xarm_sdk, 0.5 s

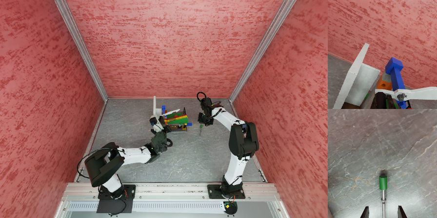R 428 -245 86, 31 -10 -95, -30 -96 0, 34. L 342 64 247, 100 3 3, 1 -91 42, 11. Camera -126 56 892, 64 -1 -77, 0 -100 1
right.set_servo_cartesian([427.7, -244.8, 86.1, 179.9, -18.9, -17.2])
right.set_gripper_position(304)
left.set_servo_cartesian([341.6, 63.9, 247.4, 85.3, -65.1, 95.9])
left.set_gripper_position(98)

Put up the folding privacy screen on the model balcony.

right.set_servo_cartesian([427.9, -244.8, 86.3, 179.8, -18.9, -17.2])
right.set_gripper_position(310)
left.set_servo_cartesian([339.2, 70.3, 261.1, -13.2, -87.7, 194.0])
left.set_gripper_position(0)
